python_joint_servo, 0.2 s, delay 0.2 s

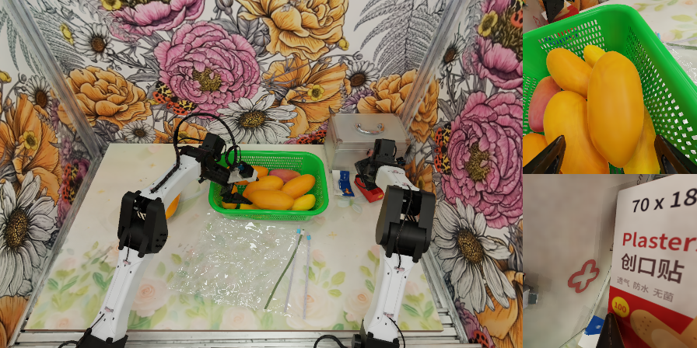R joints -13 130 99 -19 -6 59, 572 -426 57, 65 -6 -76, -73 -35 -59, 0. L joints -21 150 137 -57 54 78, 471 -30 96, -10 -83 -55, -94 25 -21, 84. Camera -136 -47 878, 65 -2 -76, -1 -100 1
right.servo_j([-0.226, 2.277, 1.726, -0.334, -0.099, 1.028])
right.gripper.move(0.000)
left.servo_j([-0.374, 2.611, 2.396, -0.992, 0.935, 1.367])
left.gripper.move(0.084)

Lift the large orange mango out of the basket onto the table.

right.servo_j([-0.225, 2.289, 1.714, -0.353, -0.092, 1.035])
left.servo_j([-0.459, 2.637, 2.322, -0.766, 0.891, 1.203])
